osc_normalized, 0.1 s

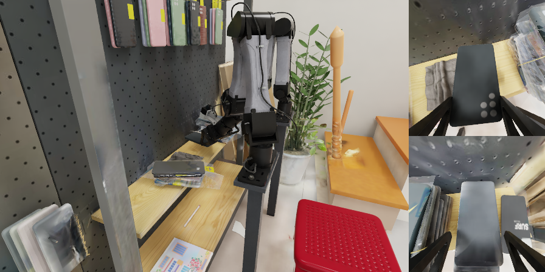R 273 -270 85, 69 -9 -71, -14 -99 0, 92. L 256 32 72, 67 -21 -71, -31 -95 -1, 77. Camera -101 809 448, 40 -83 -39, -90 -43 -1

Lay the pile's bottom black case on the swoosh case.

[-0.012, 0.002, -0.015, -0.001, 0.017, 0.000, -1.00, -0.007, 0.084, 0.030, -0.003, -0.001, 0.082, -0.44]
